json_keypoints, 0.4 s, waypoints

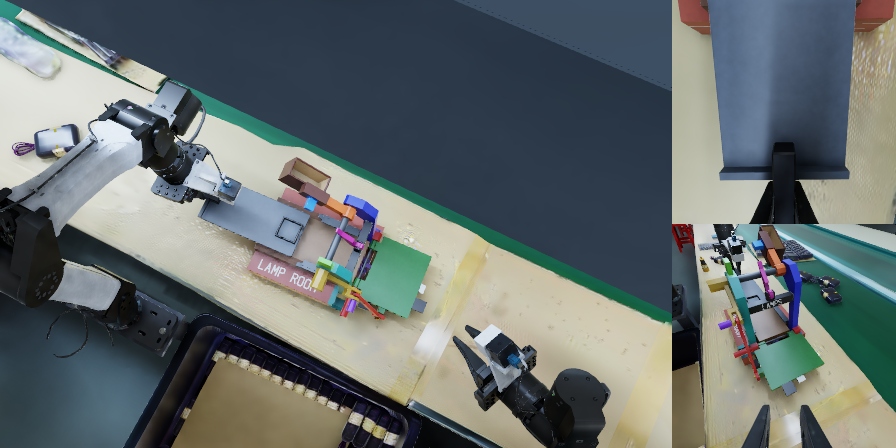R 209 -170 204, 37 84 -41, 91 -41 0, 23. L 252 348 82, 1 -23 -97, -100 -7 0, 14. Camera 64 -26 1053, 24 12 -96, 45 -89 0
{"right": {"points": [164.1, -270.0, 252.2, 189.1, -161.1, 203.6, 228.0, -178.4, 203.5]}, "left": {"points": [250.3, 375.8, 199.1, 235.1, 347.1, 82.3, 269.0, 349.3, 82.3]}}

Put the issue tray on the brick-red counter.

{"right": {"points": [163.9, -269.5, 252.9, 188.6, -160.4, 204.3, 228.3, -178.0, 204.3]}, "left": {"points": [252.1, 367.0, 191.3, 243.9, 339.6, 74.3, 263.8, 340.7, 74.3]}}
